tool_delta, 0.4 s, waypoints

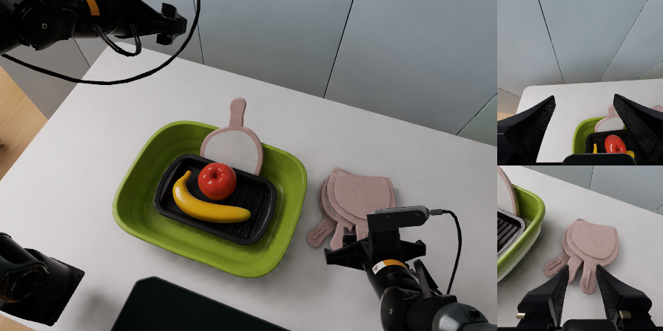R 212 626 193, 1 73 68, 99 -7 7, 46. L -153 374 476, 37 63 68, 91 -7 -42, 94. Camera 700, 0 88 47, 100 0 0

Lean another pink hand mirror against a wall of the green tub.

R481516489491503522501 L500500500500500500501
